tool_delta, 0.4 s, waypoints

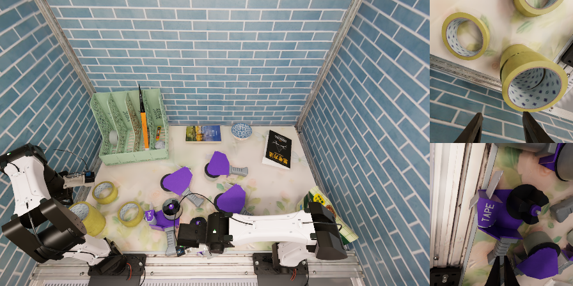R -7 748 185, -8 97 24, -34 -25 91, 5. L -522 689 308, -1 100 -1, 43 0 -90, 45. Camera 880, 1 77 64, 100 -1 0

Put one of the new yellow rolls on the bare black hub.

R500500500501500501499 L503507498499502500499
